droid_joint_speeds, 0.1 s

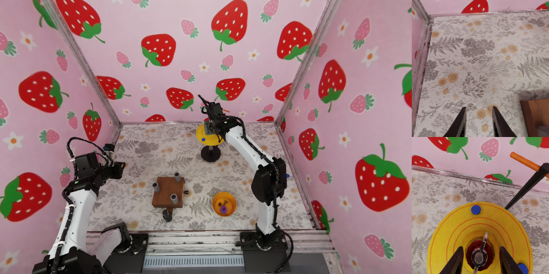R joints 29 110 107 -43 12 12, 479 -92 257, 70 14 -70, 20 -98 0, 44. L joints 18 55 46 -35 17 16, 289 346 204, 74 -7 -66, -10 -100 0, 31. Camera -126 -56 898, 64 0 -77, -1 -100 -1

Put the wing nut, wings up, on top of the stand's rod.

[0.00, -0.01, -0.02, 0.01, 0.00, 0.00, 0.54, 0.00, 0.00, 0.00, 0.00, 0.00, 0.00, 0.67]
